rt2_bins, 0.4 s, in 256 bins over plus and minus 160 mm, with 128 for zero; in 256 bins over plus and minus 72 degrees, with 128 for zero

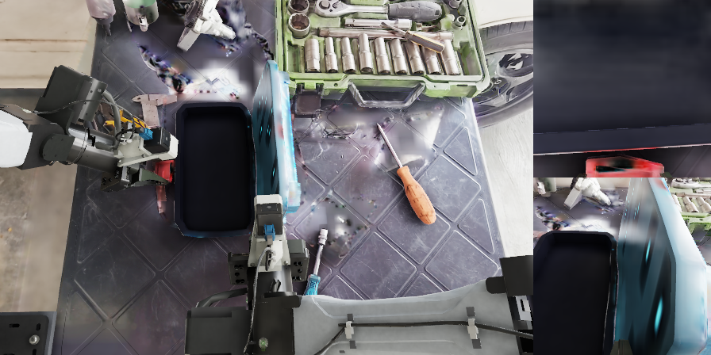R 157 -32 117, 93 2 -35, 3 -100 3, 0. L 264 136 22, -2 -72 -70, -100 2 1, 39. Camera -2 0 704, 35 -6 -94, -2 -100 5

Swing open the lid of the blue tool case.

0 128 117 125 128 128 128 255 128 128 127 128 126 127 255
